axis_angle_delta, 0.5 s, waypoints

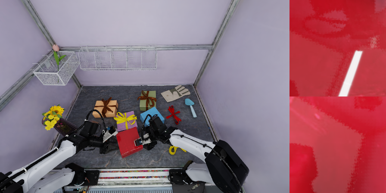R 190 -42 71, 6 69 -72, 87 32 38, 78. L 153 107 89, 2 -80 -61, -86 -32 39, 44. Camera -52 -64 791, 64 0 -77, -1 -100 -1

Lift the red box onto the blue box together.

right position: -0.7 -0.2 4.7; rotation: 0.77 -0.02 0.63 7.0; gripper: 7.8
left position: 0.9 -2.7 3.5; rotation: -0.64 -0.77 0.00 3.8; gripper: 4.5
